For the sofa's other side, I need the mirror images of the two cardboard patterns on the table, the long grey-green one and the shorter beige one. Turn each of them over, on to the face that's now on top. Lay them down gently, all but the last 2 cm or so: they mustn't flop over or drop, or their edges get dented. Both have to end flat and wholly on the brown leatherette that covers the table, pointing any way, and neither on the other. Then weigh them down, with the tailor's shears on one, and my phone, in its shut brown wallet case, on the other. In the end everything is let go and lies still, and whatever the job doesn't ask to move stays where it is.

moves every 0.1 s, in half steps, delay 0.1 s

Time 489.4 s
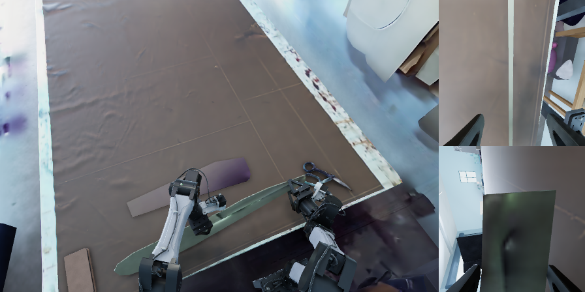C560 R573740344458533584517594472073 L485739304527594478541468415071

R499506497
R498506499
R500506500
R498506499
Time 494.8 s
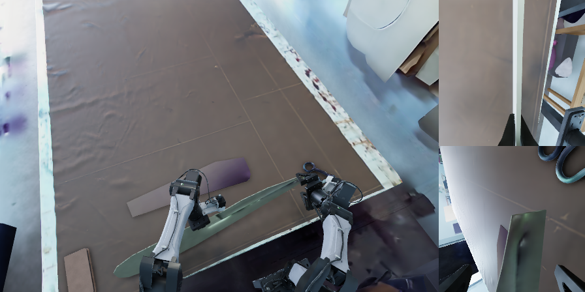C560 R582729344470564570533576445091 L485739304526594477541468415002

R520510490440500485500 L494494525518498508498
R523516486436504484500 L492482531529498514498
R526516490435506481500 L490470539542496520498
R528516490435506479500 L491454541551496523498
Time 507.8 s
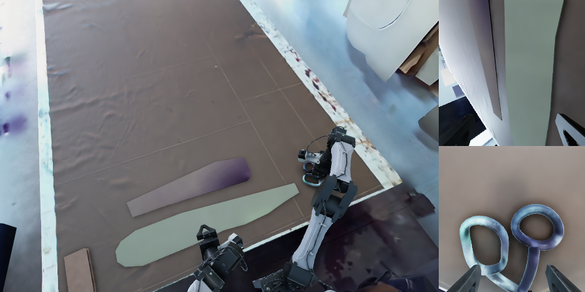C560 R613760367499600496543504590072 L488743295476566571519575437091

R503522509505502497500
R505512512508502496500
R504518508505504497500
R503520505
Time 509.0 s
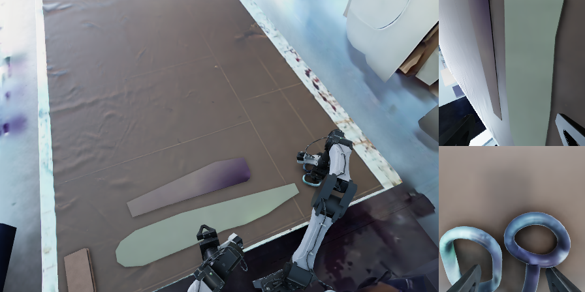C560 R613765368500600498544502590072 L488743295476566571519575437091

R501502504
R503496505
R503496503
R501496503
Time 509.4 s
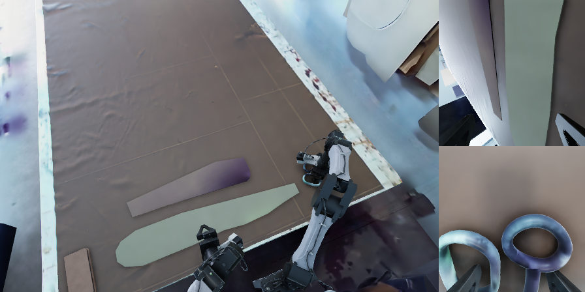C560 R613766368500600498545502589072 L488743295476566571519575437091

R501496503
R499496502502500501494
R500496500500498500494
R499496497500498500488
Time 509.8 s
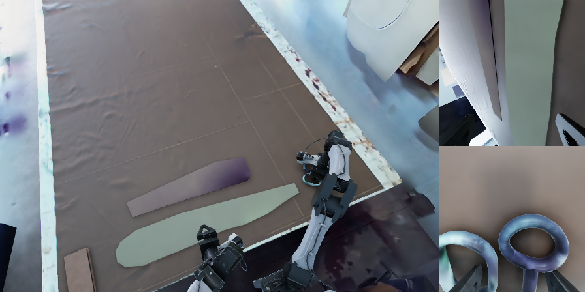C560 R614766369501600499545500589066 L488743295476566571519575437091

R499496496498498499488
R497496495497498501488
R497494495497498501488
R499496497499498502488
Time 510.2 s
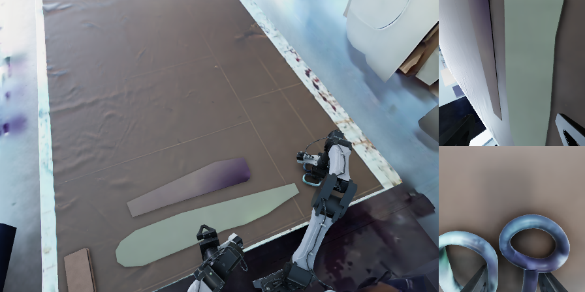C560 R614766368501600499546501589049 L488743295476566571519575437091

R500496500500498500488
R500496500500498500494
R500496500500498500494
R500472500500498500494 L473502491500490494500
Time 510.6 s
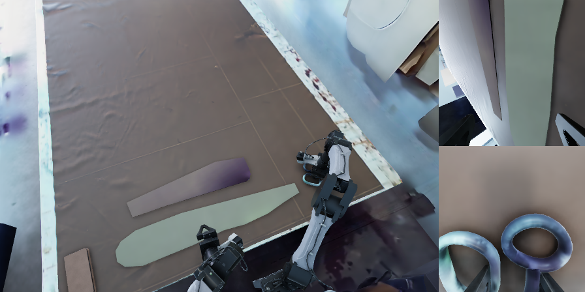C560 R614766368501600499546501589048 L488743295476566571519575437091

R498450499500498500504 L444504484497480489500
R489434501500500500500 L417506478497472484500
R482424503503504499500 L401508468494464479500
R479428500 L409514464492468479500
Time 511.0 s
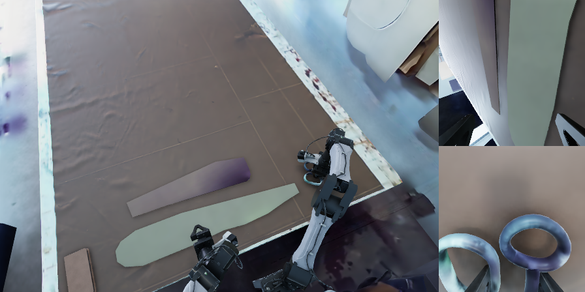C560 R614762368500600498545502589048 L478742294470566569529575441091

R463438499502516501500 L415520462491468476500
R451438501504528499500 L414524460491468476500
R450440505508536496500 L420524460491470476500
R442446503508542496500 L422524460491470474500
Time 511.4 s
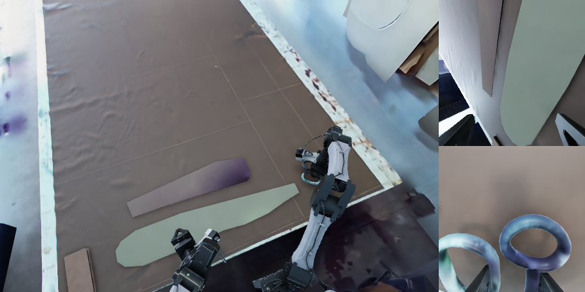C560 R608759367500600496552504585048 L464742290463570562545571446091

R437456501505546497500 L422524460491470474500
R440466504505544497500 L427526460491472474500
R439470508508546496500 L429526460491472474500
R437470507510548495500 L431526461492474472500
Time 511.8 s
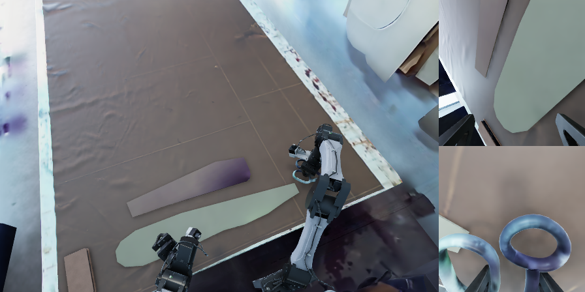C560 R598757366499600493566506575048 L450743287459574553560566455091

R443468509512548495500 L434524462493476475500
R441464515514548496500 L436524463493478475500
R440466516514550496500 L438524463493478475500
R443470515512548495500 L441522467493480475500
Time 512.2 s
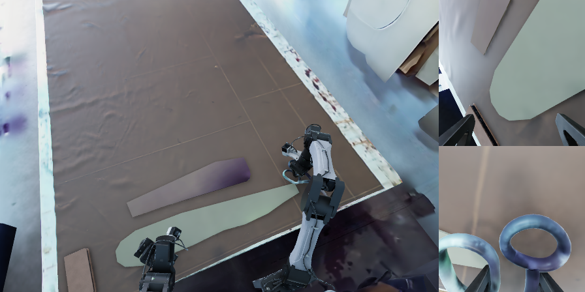C560 R588757365500600493580505560048 L436744282457579543574559467091

R439470514512548495500 L442520471496480473500
R437472513511548497500 L442516477496480473500
R441470513511548497500 L444512484498480474500
R439468512511548497500 L443506488500480475500
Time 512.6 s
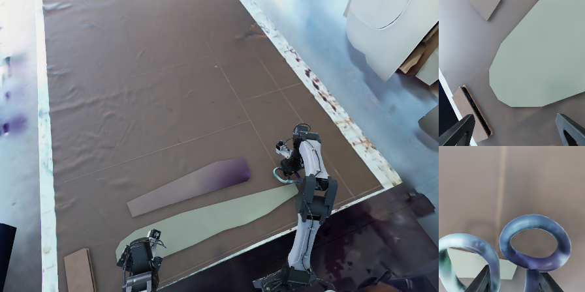C560 R578757365500600492590503544048 L423747276457584532584551479091

R438470511513550498500 L440506489502480475500
R438470510513548498500 L443506488502480475500
R436470509511548499500 L441508487502480475500
R435470513513550500500 L439508487502478473500
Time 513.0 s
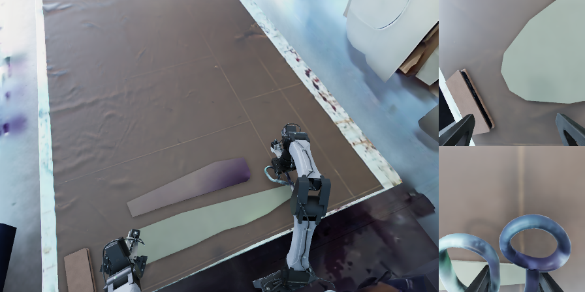C560 R568757365501600492596501526048 L410747273460588524590543492091

R438470511513548500500 L443506488504478476500
R436470511513548500500 L443508488504478476500
R434470510511548499500 L442508485504476474500
R436472509511548499500 L442508485502476473500
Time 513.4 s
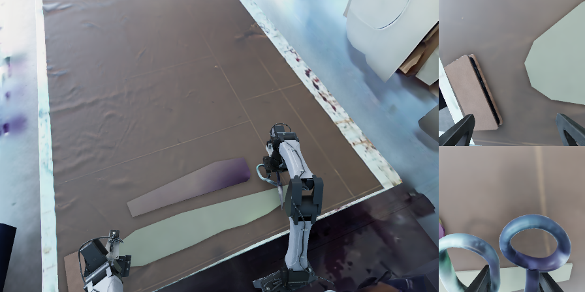C560 R558757365501600492600499507048 L397748270464592517593536507091

R434470510511548499500 L440508483502474473500
R434470510510550501500 L442510484502474473500
R437470513512548502500 L447512483504474474500
R432472514510550501500 L445514480503468472500
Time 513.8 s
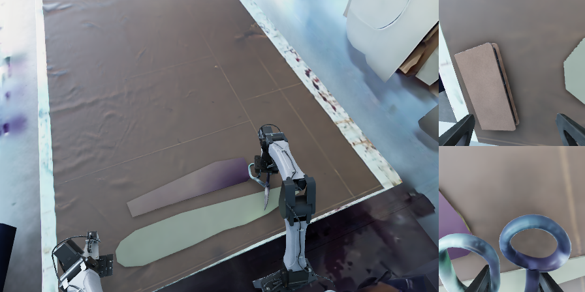C560 R548756364502600493599498488048 L383748268469594510594529520091

R429474513510552501500 L446514478503466470500
R435476513510548503500 L457514482505468472500
R427484506506552502500 L466518481503470472500
R420490506503558503500 L474522481503470472500
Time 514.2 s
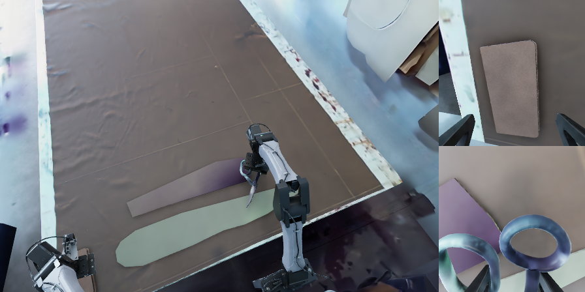C560 R538754365501600497595498468048 L371749265474596505591523534091

R408492506503562503500 L488536486501478471500
R403504502501564504500 L505548485499484470500
R403512496497566503500 L523542488500492475500
R405514495497570503500 L525526495504494480500
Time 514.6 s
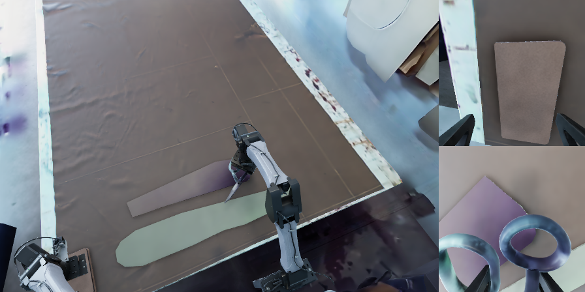C560 R524752366500600500584500445048 L367754263482598499590517540091

R408510498497570503500 L520512498507494485500
R413508497499570504500 L517508499508494488500
R425514497497562503500 L517508499508494488500
R436522496496556501500 L517508499508494488500
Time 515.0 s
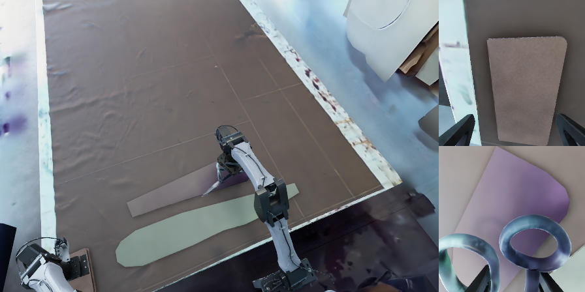C560 R510752366498600502565502424048 L367754263483599500590515541091

R459538495492540499500 L515508499506496489500
R476548496490526497500 L513506500502498492500
R489546494490516497500 L508504501
R492540499494512498500 L506504500
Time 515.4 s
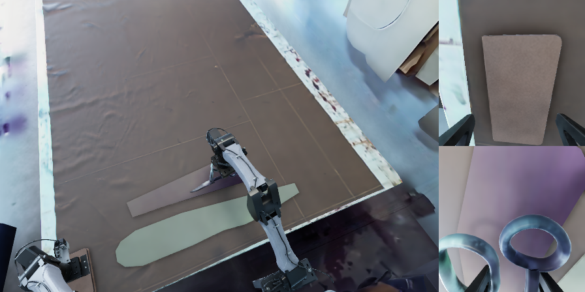C560 R505757365500600498554498416048 L369754263487599502590511543091

R491532501497508501500 L502504501
R491530503499506502500
R491530503
R490528505
